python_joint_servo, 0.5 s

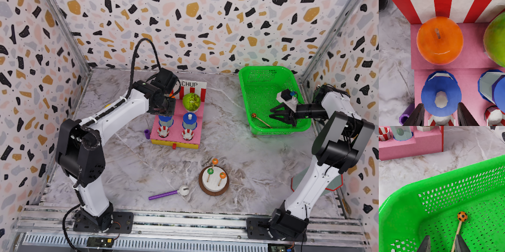R joints -22 125 99 -70 -56 -97, 424 -325 119, 26 79 -55, 95 -31 1, 26. L joints -29 107 90 -49 -11 -20, 402 119 144, 45 -4 -89, -10 -100 0, 35. Camera -102 14 843, 53 0 -85, 4 -100 2
right.servo_j([-0.381, 2.174, 1.728, -1.227, -0.974, -1.686])
right.gripper.move(0.026)
left.servo_j([-0.512, 1.859, 1.565, -0.858, -0.188, -0.349])
left.gripper.move(0.035)

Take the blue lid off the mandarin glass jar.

left.servo_j([-0.511, 1.864, 1.546, -0.834, -0.188, -0.354])
left.gripper.move(0.034)
